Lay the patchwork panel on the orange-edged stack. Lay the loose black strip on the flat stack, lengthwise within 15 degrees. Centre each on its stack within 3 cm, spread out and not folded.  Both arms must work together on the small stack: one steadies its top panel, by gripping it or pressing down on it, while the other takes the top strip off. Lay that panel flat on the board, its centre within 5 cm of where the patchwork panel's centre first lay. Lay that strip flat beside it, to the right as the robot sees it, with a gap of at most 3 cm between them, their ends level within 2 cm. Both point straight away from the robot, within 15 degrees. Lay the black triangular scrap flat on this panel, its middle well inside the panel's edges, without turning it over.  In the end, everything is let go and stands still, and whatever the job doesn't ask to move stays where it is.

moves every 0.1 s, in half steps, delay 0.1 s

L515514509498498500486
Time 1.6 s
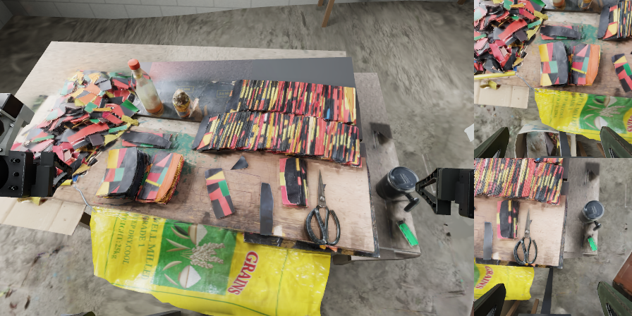C560 R589598292500588548600503495092 L414597300502588548600502493092

L533526516498494500486
L564554532496488500493
L582572541492480499500
L591586546490472499500
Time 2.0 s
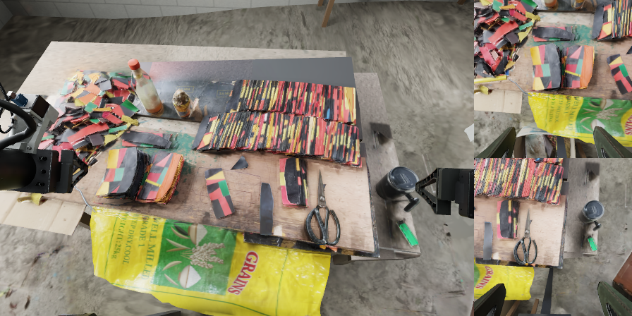C560 R589598292500588548600503495092 L425604305503588547600502490079

L589592550490466499500
L587592552490464499500
L587590552492462499500
L589590552494464500500
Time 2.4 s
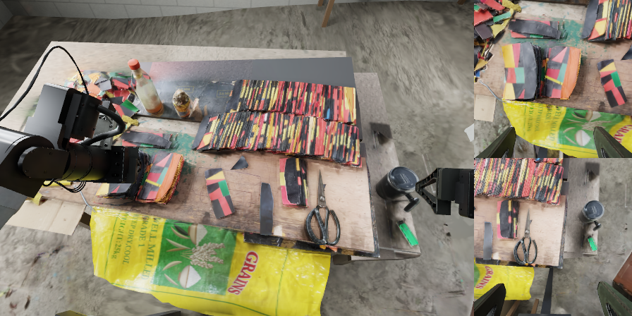C560 R589598292500588548600503495092 L443619314500591542600501500079

L591590550494464500500
L591590550494466500500
L595582556496466500500
L602570567502468496500
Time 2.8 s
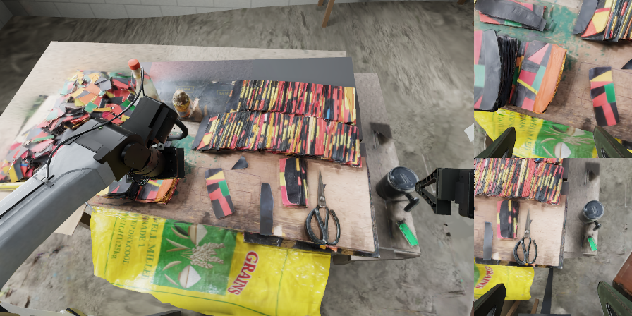C560 R589598292500588548600503495092 L459638321493594533599503511079

L604564571504468494500
L596568564504472496500
L586572558504474496500
L567572544506478496500
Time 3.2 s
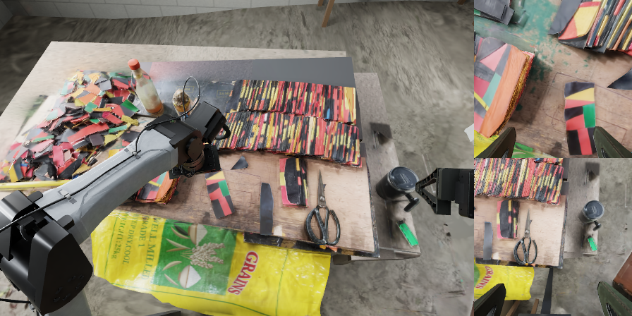C560 R589598292500588548600503495092 L475652330490595529597503522079

L552570537506482496500
L530556526506486498500
L519544519508490499500
L511520515508494499500
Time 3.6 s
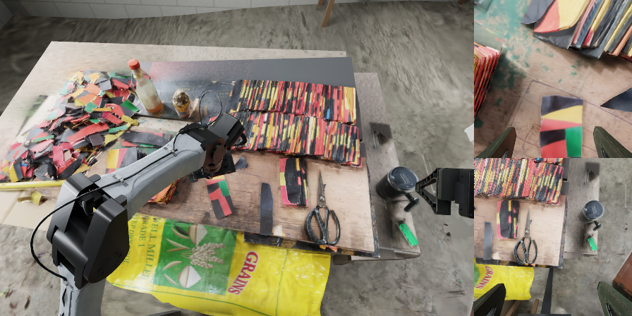C560 R589598292500588548600503495092 L481664334490595530596501528079

L504510504504496502500
L498512498
L498512498
L498512498
L498512498
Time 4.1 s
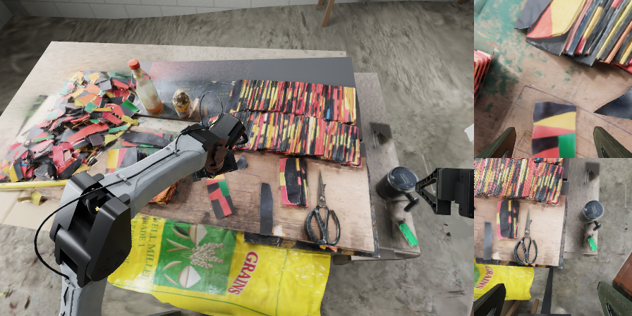C560 R589598292500588548600503495092 L482664335491595531596500529079

L498510498
L500508498
hold
hold
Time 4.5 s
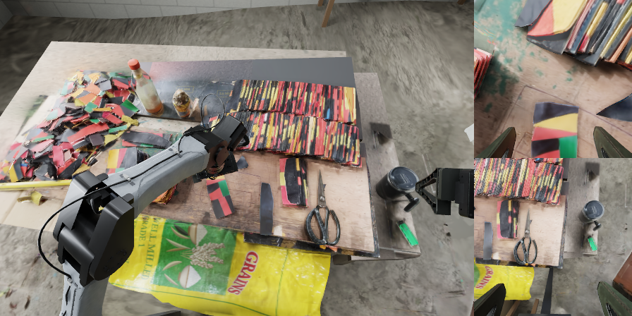C560 R589598292500588548600503495092 L482665335489594531595501530079

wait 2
L500512502500498500500
L502522504500496500500
L502534504
L500540502
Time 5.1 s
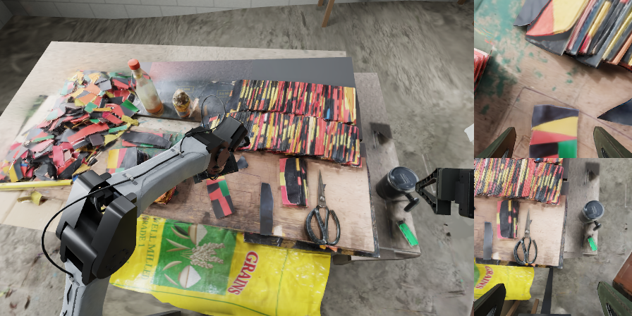C560 R589598292500588548600503495092 L482668336489594531595501531079

L498536498
L498530498
L498518500
L500508500
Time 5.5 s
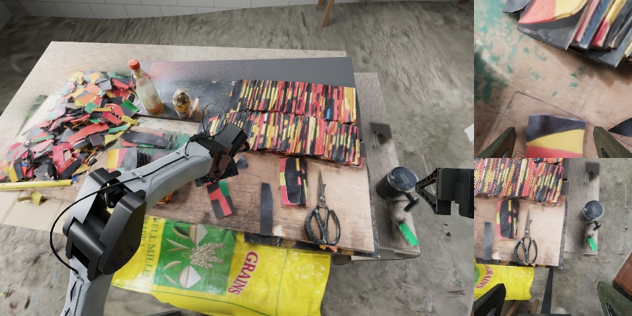C560 R589598292500588548600503495092 L482673336488594531595502532079

L500502500500500500495
L500502500500500500495
L500502500500500500492
L500502500500500500492
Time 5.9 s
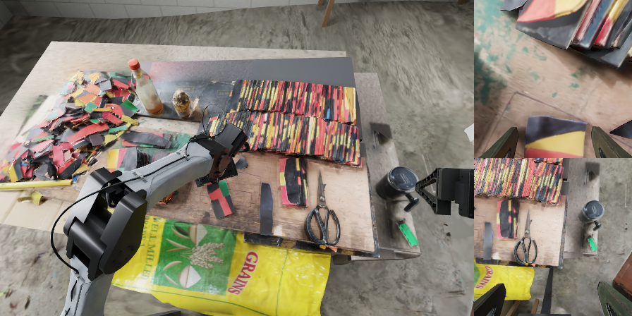C560 R589598292500588548600503495092 L482673336488594531595501532072

L500502500500500500492
L500502500500500500492
L500504500500500500492
L500502500500500500492
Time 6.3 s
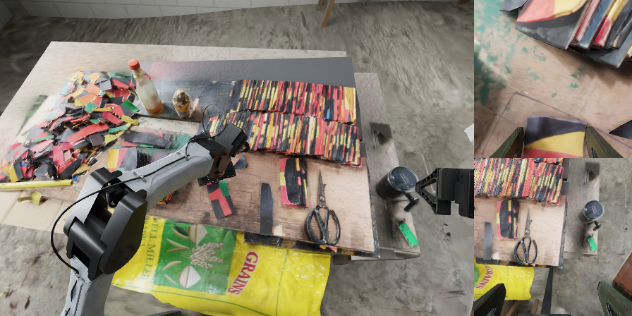C560 R589598292500588548600503495092 L482673336488594531595501532060

L498502498500500500492
L498502498500500500492
L498502498500500500495
L498502498498500500495
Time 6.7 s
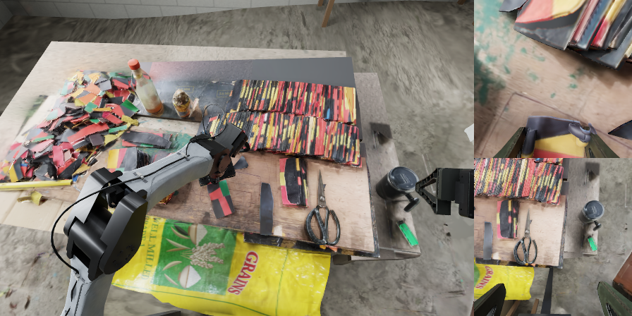C560 R589598292500588548600503495092 L482673336488594532595501532058

L498502498498500500506
hold
hold
L500492500500500498500
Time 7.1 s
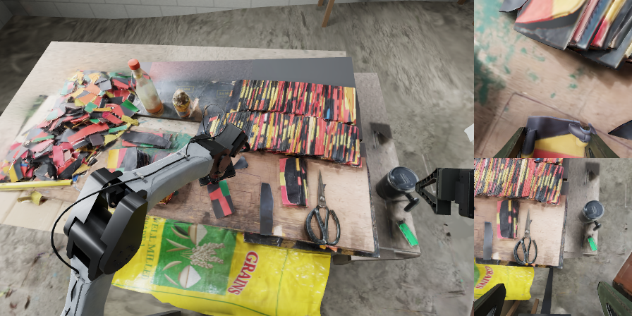C560 R589598292500588548600503495092 L482673336488594532595501532058

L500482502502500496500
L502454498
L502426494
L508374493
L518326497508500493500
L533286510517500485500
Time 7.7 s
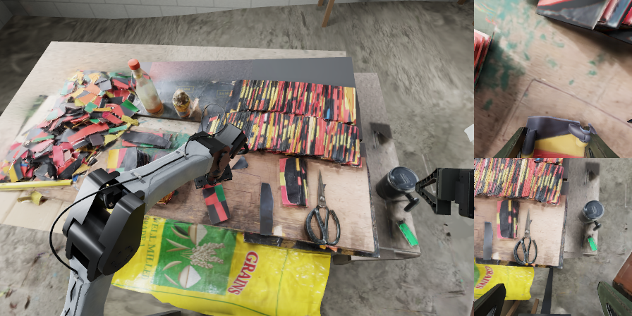C560 R589598292500588548600503495092 L479668330481596522594511531058

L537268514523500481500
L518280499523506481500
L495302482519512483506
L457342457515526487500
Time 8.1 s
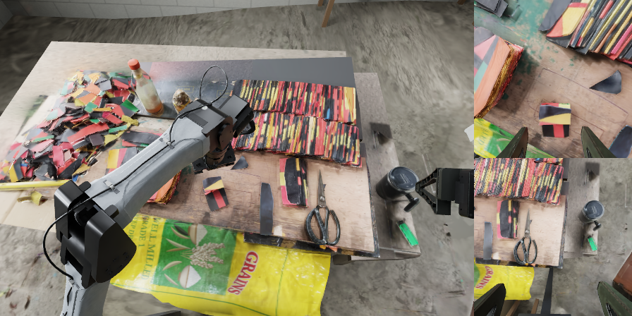C560 R589598292500588548600503495092 L481640329484595525595508531053

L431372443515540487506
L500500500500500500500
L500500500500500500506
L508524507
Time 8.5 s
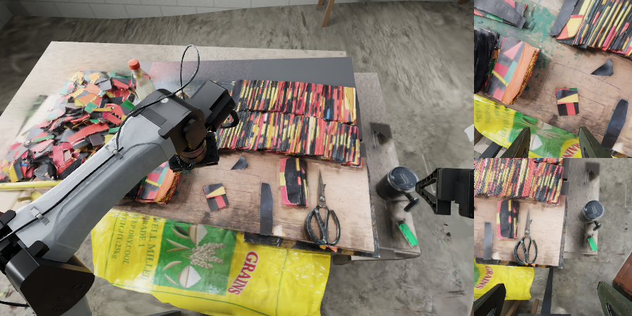C560 R589598292500588548600503495092 L477633325487595528597506524049

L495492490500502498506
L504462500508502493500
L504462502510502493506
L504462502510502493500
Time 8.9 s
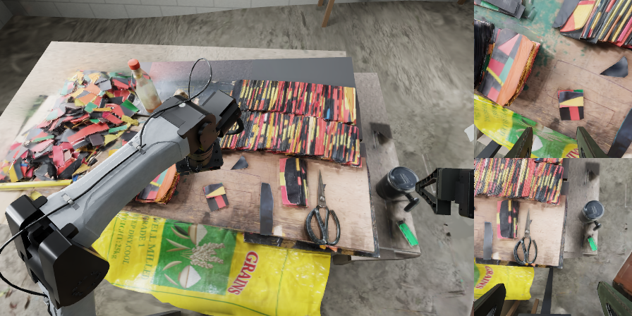C560 R589598292500588548600503495092 L476637324485596525597509524044

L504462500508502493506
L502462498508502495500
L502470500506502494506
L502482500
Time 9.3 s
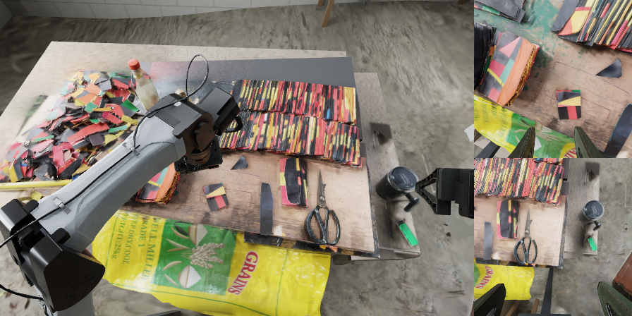C560 R589598292500588548600503495092 L476633324487595528597506524039

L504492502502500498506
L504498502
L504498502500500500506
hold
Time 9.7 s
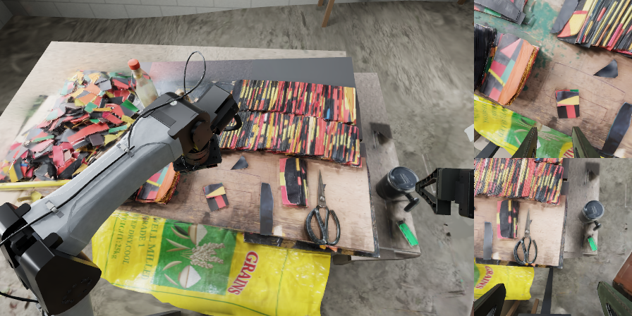C560 R589598292500588548600503495092 L476632324488595529597505524035

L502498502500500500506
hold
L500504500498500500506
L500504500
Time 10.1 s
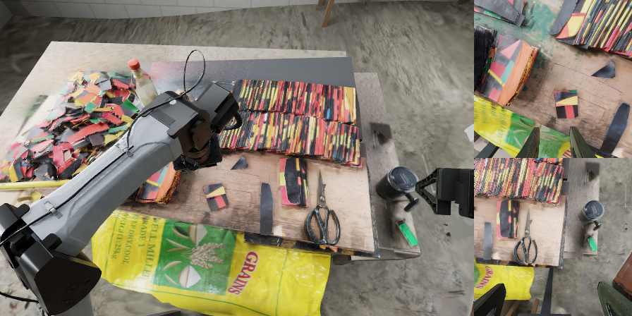C560 R589598292500588548600503495092 L476631324488595530597505524030

L500506500498500500506
L500506500
L500506500498500500506
L500504500
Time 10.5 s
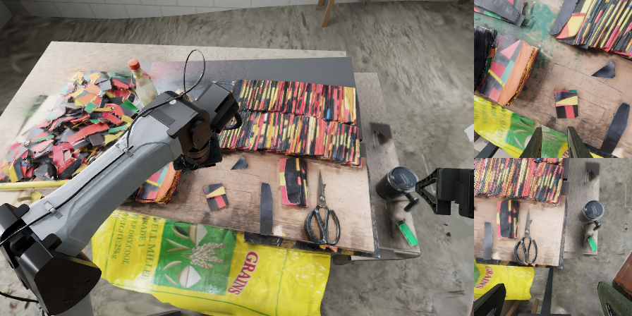C560 R589598292500588548600503495092 L476631324488595530597505524026

L500504500498500500506
L500504500
L500506500500500502506
L500504502
